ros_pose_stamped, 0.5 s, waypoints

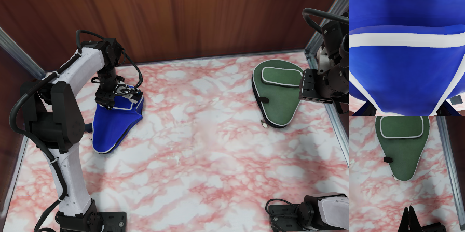R 280 -311 230, 32 -10 -94, -28 -96 1, 0. L 424 282 51, -3 22 -98, -97 24 9, 73. Camera 0 2 729, 44 6 -89, -3 -100 -9
right_pose: {position: {x: 0.2796, y: -0.3105, z: 0.2303}, orientation: {x: 0.976, y: -0.136, z: 0.167, w: 0.028}}
right_gripper: {position: 0.0000}
left_pose: {position: {x: 0.4238, y: 0.2816, z: 0.0508}, orientation: {x: -0.607, y: 0.787, z: 0.097, w: 0.054}}
left_gripper: {position: 0.0732}

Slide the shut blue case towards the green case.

right_pose: {position: {x: 0.2796, y: -0.3105, z: 0.2304}, orientation: {x: 0.976, y: -0.136, z: 0.167, w: 0.028}}
left_pose: {position: {x: 0.3400, y: 0.0820, z: 0.0427}, orientation: {x: -0.352, y: 0.929, z: 0.103, w: 0.054}}
left_gripper: {position: 0.0665}
